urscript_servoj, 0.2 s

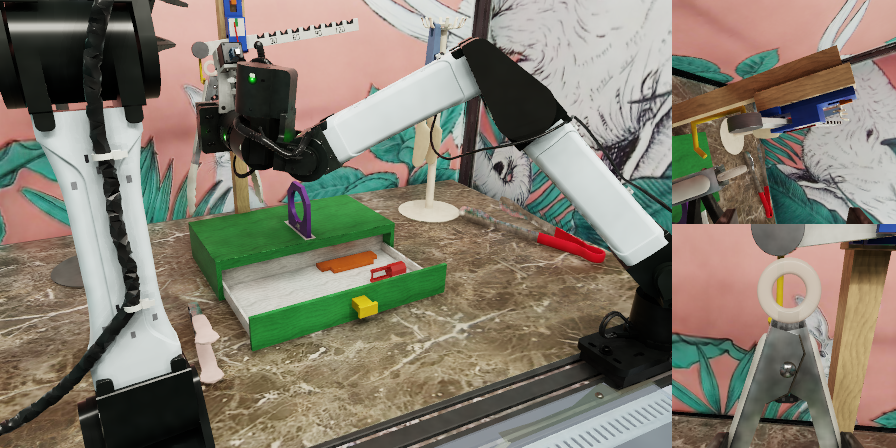R joints 56 135 106 36 51 -5, 460 145 274, 99 8 7, 8 -100 0, 50. L joints 5 96 102 -28 59 -48, 454 201 407, 55 -81 -20, -20 -36 91, 53. Camera -320 291 410, 84 -37 -38, -40 -91 0
servoj([0.9807, 2.3584, 1.8551, 0.6298, 0.8913, -0.0925]) # right
rq_move(118) # right
servoj([0.0901, 1.6811, 1.7791, -0.4852, 1.0266, -0.8335]) # left
rq_move(109) # left

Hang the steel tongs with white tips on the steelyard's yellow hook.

servoj([0.9784, 2.3952, 1.8805, 0.6263, 0.8766, -0.0907]) # right
rq_move(231) # right
rq_move(111) # left
